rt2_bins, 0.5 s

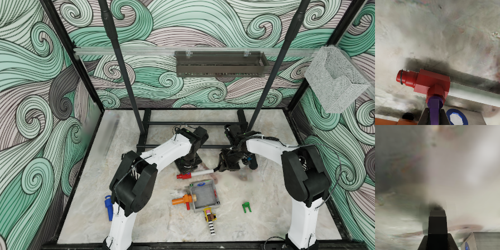R 342 -95 33, -7 39 -92, -98 -18 0, 14. L 312 61 70, 0 -1 -100, 46 -89 0, 7. Camera -52 74 844, 63 -1 -78, -1 -100 1

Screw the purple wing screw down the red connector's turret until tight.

0 128 128 128 127 128 127 255 129 128 123 129 126 4 255
